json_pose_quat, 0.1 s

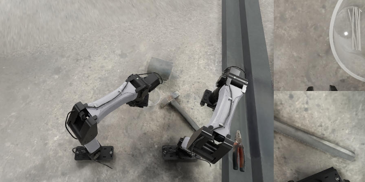R 186 -342 207, 4 -4 -100, -46 -89 2, 55. L 222 5 164, 14 3 -99, -12 -99 -5, 19. Camera -123 17 952, 47 -1 -88, -1 -100 1
{"right": {"position": [0.186, -0.342, 0.207], "rotation": [0.014, 0.971, -0.238, 0.024], "gripper": 0.055}, "left": {"position": [0.222, 0.005, 0.164], "rotation": [0.021, -0.995, 0.063, -0.071], "gripper": 0.019}}

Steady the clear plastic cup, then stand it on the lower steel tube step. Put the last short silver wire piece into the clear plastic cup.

{"right": {"position": [0.204, -0.303, 0.216], "rotation": [-0.010, 0.957, -0.287, 0.044], "gripper": 0.054}, "left": {"position": [0.233, 0.021, 0.159], "rotation": [0.001, -0.983, 0.012, -0.182]}}
